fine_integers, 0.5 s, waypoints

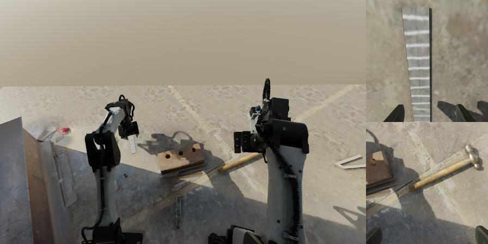R 275 -272 310, 47 -1 -88, 0 -100 1, 94. L 494 276 44, 6 2 -100, 35 -94 0, 51. Camera -66 -60 825, 65 5 -76, 3 -100 -3
27489,-27158,30989,30382,0,7621,9400,49432,27616,4396,-30786,-5543,-961,5094

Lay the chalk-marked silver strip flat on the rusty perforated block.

27482,-27158,30996,30382,-1,7624,9400,49405,28416,4196,-30761,-5641,-382,5172
